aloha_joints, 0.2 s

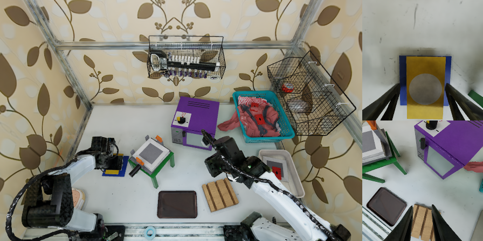R joints 33 59 55 -47 1 1, 241 -150 195, 53 34 -78, 54 -84 0, 32. L joints 2 85 42 -26 1 4, 311 312 33, 37 -1 -93, -4 -100 -1, 83. Camera -123 -40 907, 63 1 -78, 0 -100 -1
[0.040, 1.487, 0.732, -0.455, 0.024, 0.063, 0.89, 0.585, 1.034, 0.955, -0.818, 0.015, 0.013, 0.34]

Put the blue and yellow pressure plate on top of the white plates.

[0.040, 1.487, 0.731, -0.454, 0.024, 0.063, 0.86, 0.585, 1.034, 0.955, -0.818, 0.015, 0.013, 0.35]
